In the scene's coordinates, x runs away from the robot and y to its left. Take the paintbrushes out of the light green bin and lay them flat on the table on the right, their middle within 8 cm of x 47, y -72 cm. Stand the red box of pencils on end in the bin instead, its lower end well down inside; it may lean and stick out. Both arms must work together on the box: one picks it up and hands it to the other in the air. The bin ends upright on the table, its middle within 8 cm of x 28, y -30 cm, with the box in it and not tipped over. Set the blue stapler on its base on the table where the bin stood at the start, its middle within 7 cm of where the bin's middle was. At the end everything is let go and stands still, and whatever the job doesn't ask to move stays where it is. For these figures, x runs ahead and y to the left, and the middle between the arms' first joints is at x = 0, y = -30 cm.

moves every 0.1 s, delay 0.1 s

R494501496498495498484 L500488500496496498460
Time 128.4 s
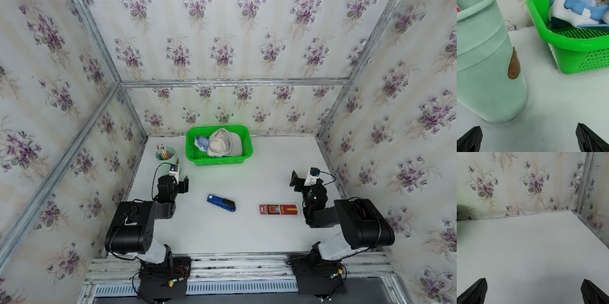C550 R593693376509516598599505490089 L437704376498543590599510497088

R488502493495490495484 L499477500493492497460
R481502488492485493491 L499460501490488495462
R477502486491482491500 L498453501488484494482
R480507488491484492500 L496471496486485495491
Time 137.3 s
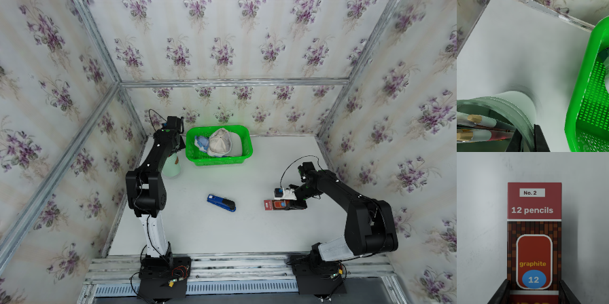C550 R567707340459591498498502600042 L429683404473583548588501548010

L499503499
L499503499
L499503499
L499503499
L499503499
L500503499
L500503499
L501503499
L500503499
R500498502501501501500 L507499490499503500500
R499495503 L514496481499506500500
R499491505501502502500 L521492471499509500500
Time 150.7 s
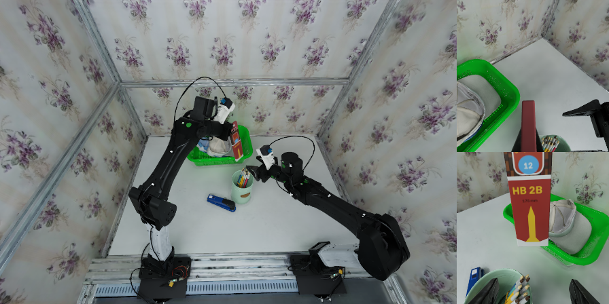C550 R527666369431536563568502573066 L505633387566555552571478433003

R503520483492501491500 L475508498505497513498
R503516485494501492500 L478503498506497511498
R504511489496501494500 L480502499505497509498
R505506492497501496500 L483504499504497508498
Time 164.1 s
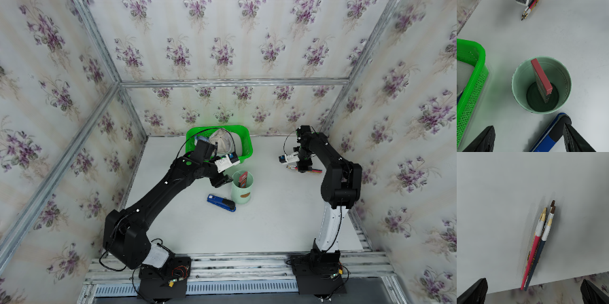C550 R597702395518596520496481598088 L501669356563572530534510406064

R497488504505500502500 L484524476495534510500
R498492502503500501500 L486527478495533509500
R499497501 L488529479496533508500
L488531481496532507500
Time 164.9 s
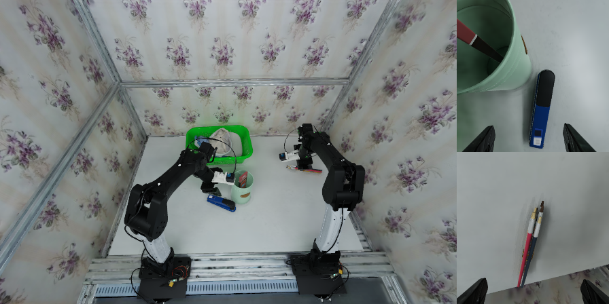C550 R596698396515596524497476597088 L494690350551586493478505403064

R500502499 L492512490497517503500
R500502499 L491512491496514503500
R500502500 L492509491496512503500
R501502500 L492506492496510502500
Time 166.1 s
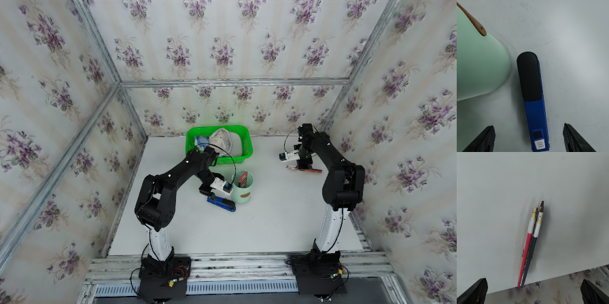C550 R596698396515596524497476597088 L490701349540590481452504412064

L497495491494502500500
L498495491494502500500
L498495491494502500500
L498496491494501500500
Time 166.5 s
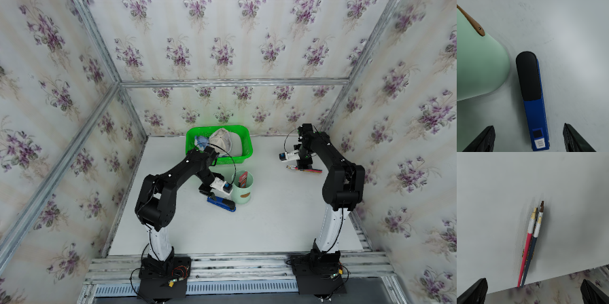C550 R596698396515596524497476597088 L490701349540590481451503413064

L498497492495500499500
L499498493496500499500
L500498496
hold
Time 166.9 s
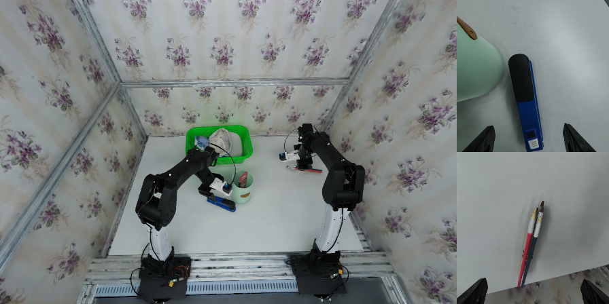C550 R596698396515596524497476597088 L490700347539589477450499414064

hold
hold
hold
hold
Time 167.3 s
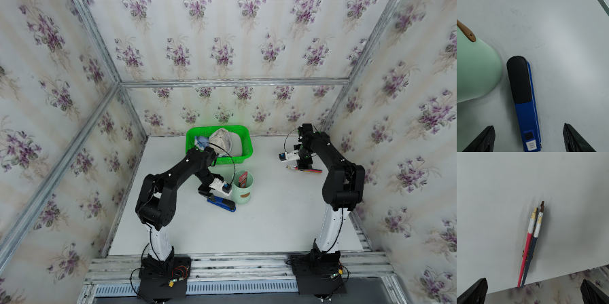C550 R596698396515596524497476597088 L490700346540588476450499413064

hold
hold
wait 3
L503508502505496501493
L506516502509492502493
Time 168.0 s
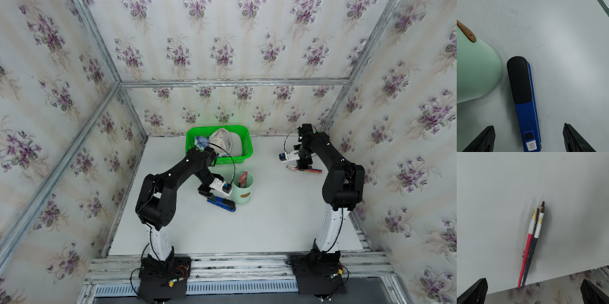C550 R596698396515596524497476597088 L490700346540588476450499413063

L509526500513488503500
L511527502517485504500
L513526508517488503500
L512527514515490501500
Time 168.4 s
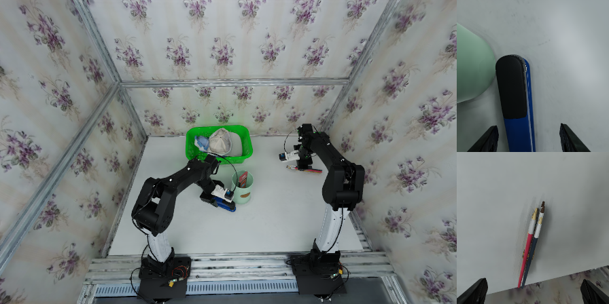C550 R596698396515596524497476597088 L492709343539591485458503409058

L510526516511493501500
L508526512508495501500
L506519508506497501500
L502514503504498502500
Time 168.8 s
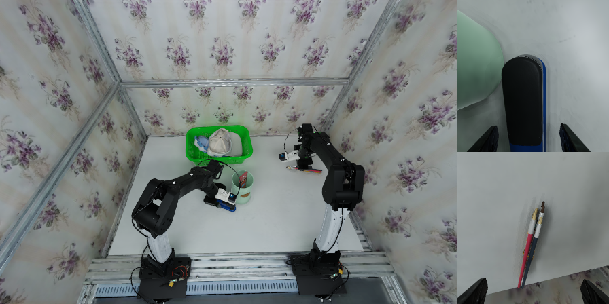C550 R596698396515596524497476597088 L494716346540591495463511408058

L500507501503498502492
L499505500502498502492
L499506499502499503484
L498506498501499503484
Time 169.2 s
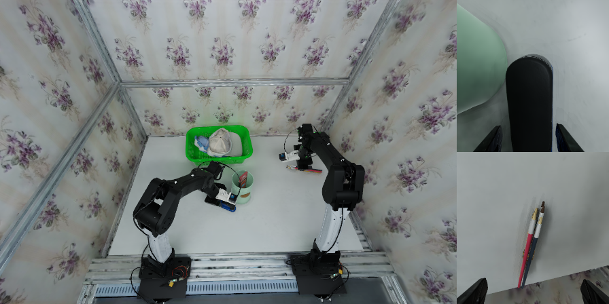C550 R596698396515596524497476597088 L495717347540591497464513407045

L498504498501499502484
L499502499501499501484
L499501500501499501484
L500499500500500501484
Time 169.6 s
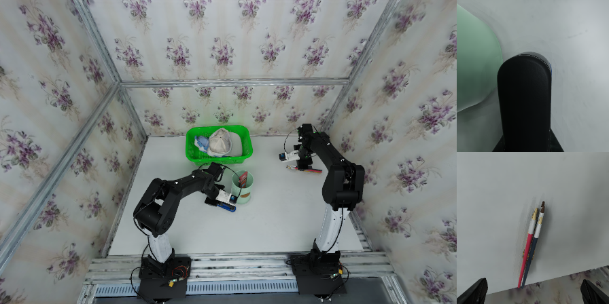C550 R596698396515596524497476597088 L495719347539592497465512407027

L500499500500500501492
L500499500500500501492
L498489500500500500492
L495478500
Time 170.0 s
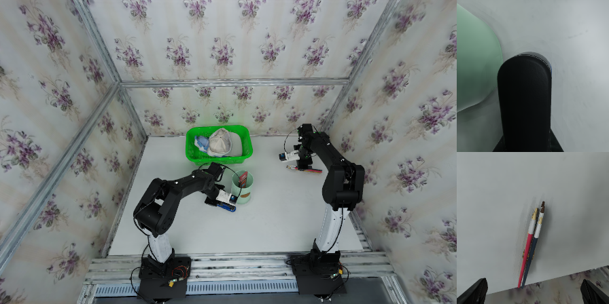C550 R596698396515596524497476597088 L495719347539592498465512407027

L492461501
L490443503
L495437506503501497490
L495441508504501496490
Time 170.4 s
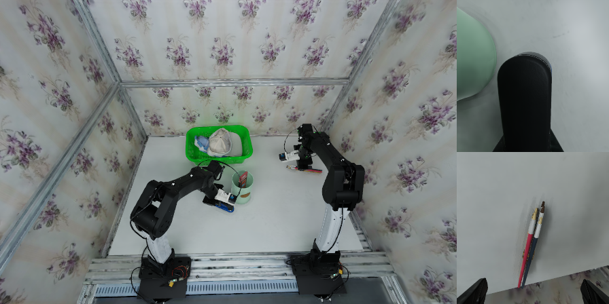C550 R596698396515596524497476597088 L492712345535593495465509407027

L495461503502502497490
L496478499
L497486499500502497490
L500485503502501496490
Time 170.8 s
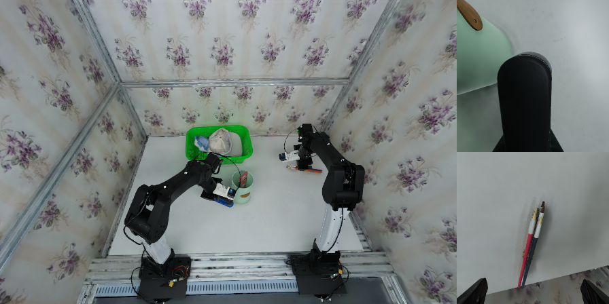C550 R596698396515596524497476597088 L491703346535593496465510407027

L501485506503501496490
L502485506503501496490
L503485506503501496490
L504487505503501496490
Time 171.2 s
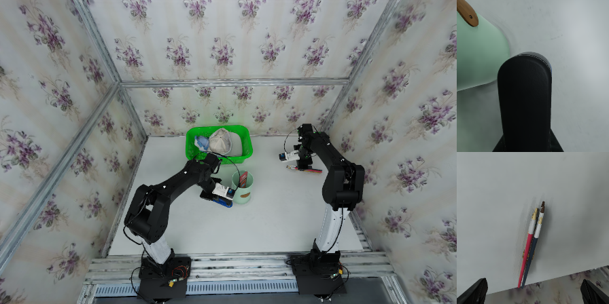C550 R596698396515596524497476597088 L490702346535594496465509407026

L504491502502501496490
L503496500
L502500499
L502501499
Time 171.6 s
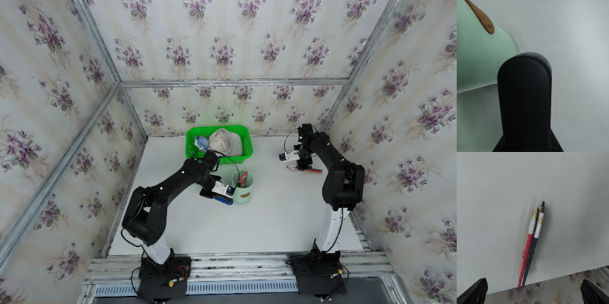C550 R596698396515596524497476597088 L491699347538593499464513407026

hold
hold
hold
L500502500
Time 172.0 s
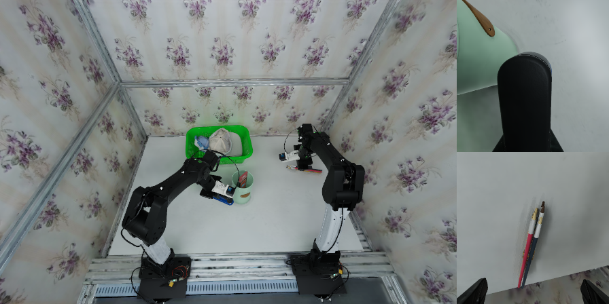C550 R596698396515596524497476597088 L491699347539592498464513408026

L499502499
L499502499
L499502499
L499502499
L494501493499493500490
L488501488498486500490
L481500483498479500490
L478497484498474499490
L475498489499471499490
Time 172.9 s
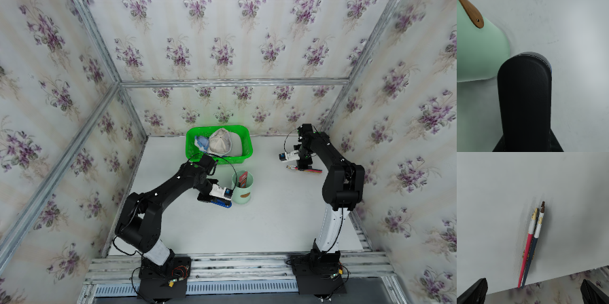C550 R596698396515596524497476597088 L488699341539592500475511404026

L473500494499470500490
L469502500499469501490
L467502503499469501490
L463503509499469501490
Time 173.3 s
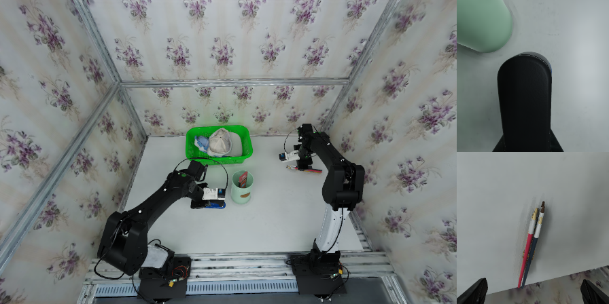C550 R596698396515596524497476597088 L479698337540591509503508400026

L461503512499470502490
L459504518499470502490
L457505520499471502490
L457505523499471502490
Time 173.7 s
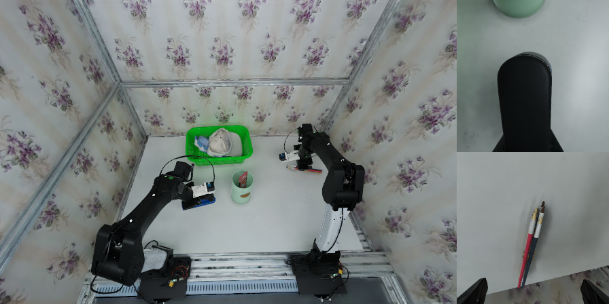C550 R596698396515596524497476597088 L468698340537591518533505406026

L457506525500472502490
L459506528500473502490
L459508530499473502490
L460509534499473502490
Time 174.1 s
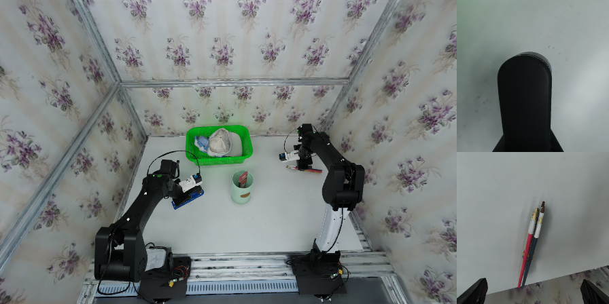C550 R596698396515596524497476597088 L455699345532591525558502419026

L461505539500474502490
L462502544502474503490
L463501546502474503490
L463503546502474503490
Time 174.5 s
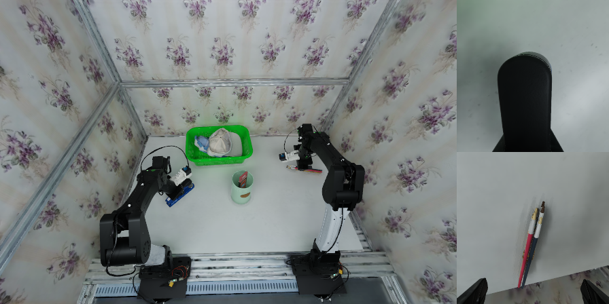C550 R596698396515596524497476597088 L444701354526592528577498436026

L463505546501475503490
L464506546501475503490
L465506547501475504490
L466507547502476504490
